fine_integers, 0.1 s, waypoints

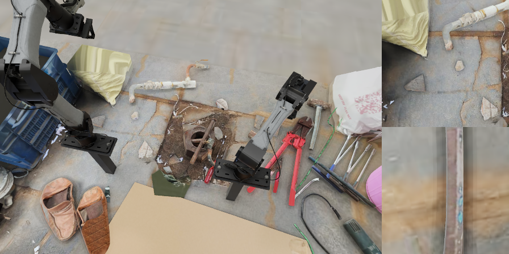R 475 -520 87, 29 -5 -96, -17 -99 0, 41. L 280 355 617, 46 1 -89, -1 -100 -2, 92. Camera -349 -194 1192, 50 11 -86, 22 -98 0
47482,-51972,8742,30741,-2563,4562,4080,28003,35513,61706,-30405,221,-7372,9220

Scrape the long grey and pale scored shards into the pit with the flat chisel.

47873,-52183,6769,30709,-2819,4547,4046,28007,35514,61711,-30404,221,-7377,9220
